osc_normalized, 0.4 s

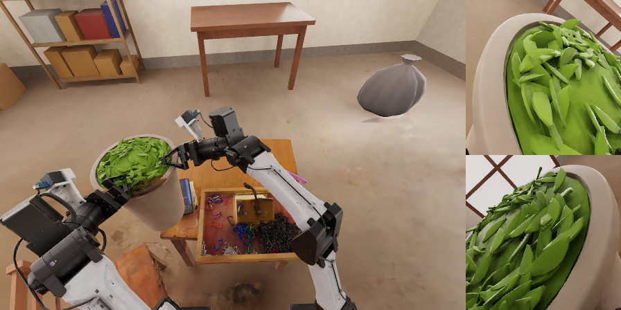R 353 217 392, 0 97 -25, 79 -15 -59, 92. L 252 355 388, 94 0 -35, 21 -80 56, 95. Camera -48 47 827, 68 -1 -73, -2 -100 -1

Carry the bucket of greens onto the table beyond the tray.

[0.331, -0.288, 0.007, -0.015, 0.000, -0.227, -0.92, 0.407, -0.257, 0.030, -0.022, 0.030, -0.247, -1.00]
